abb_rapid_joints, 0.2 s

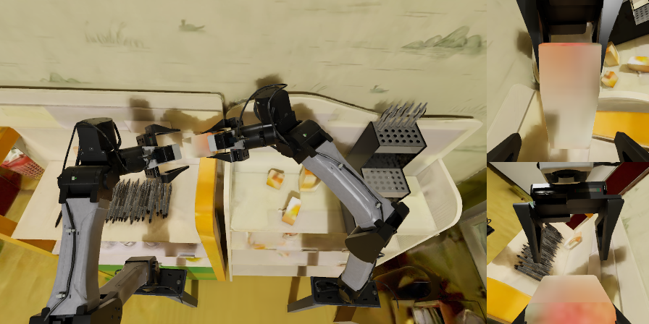R joints 45 106 121 -42 -42 -60, 267 123 403, -2 94 -34, 77 23 60, 53. L joints 5 60 79 -53 54 71, 259 198 385, 55 -76 -35, -74 -25 -62, 91. Camera -106 34 910, 54 0 -84, 5 -100 2
T_ROB_R: MoveAbsJ [45.4,105.8,120.5,-42.1,-42.4,-60.1], vmax, fine, tool0;
T_ROB_R: g_MoveTo 53.3;
T_ROB_L: MoveAbsJ [5.1,60.2,78.8,-53.2,54.5,71.3], vmax, fine, tool0;
T_ROB_L: g_MoveTo 90.9;

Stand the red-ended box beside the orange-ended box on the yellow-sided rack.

T_ROB_R: MoveAbsJ [45.5,106.2,120.7,-42.6,-42.4,-60.4], vmax, fine, tool0;
T_ROB_R: g_MoveTo 13.3;
T_ROB_L: MoveAbsJ [4.9,60.2,78.2,-54.0,54.1,70.4], vmax, fine, tool0;
T_ROB_L: g_MoveTo 92.0;
